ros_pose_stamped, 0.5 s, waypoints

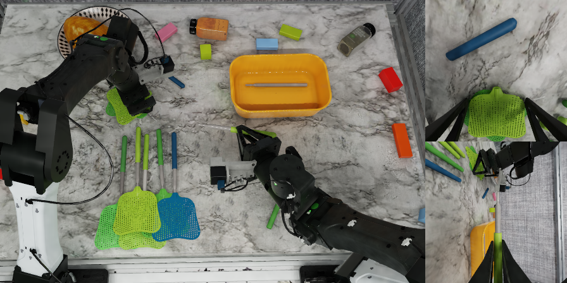R 298 -81 141, 85 45 -28, 32 -1 95, 12. L 458 159 18, 13 -18 -97, -90 -43 -4, 91. Camera 6 -4 850, 36 -2 -93, -2 -100 2
right_pose: {position: {x: 0.2979, y: -0.0812, z: 0.1413}, orientation: {x: 0.466, y: 0.649, z: 0.539, w: 0.267}}
right_gripper: {position: 0.0120}
left_pose: {position: {x: 0.4577, y: 0.1587, z: 0.0182}, orientation: {x: 0.839, y: -0.533, z: 0.106, w: 0.041}}
left_gripper: {position: 0.0909}

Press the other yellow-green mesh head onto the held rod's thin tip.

right_pose: {position: {x: 0.2980, y: -0.0812, z: 0.1414}, orientation: {x: 0.465, y: 0.649, z: 0.539, w: 0.267}}
right_gripper: {position: 0.0000}
left_pose: {position: {x: 0.4578, y: 0.1587, z: 0.0182}, orientation: {x: 0.837, y: -0.535, z: 0.106, w: 0.040}}
left_gripper: {position: 0.0474}
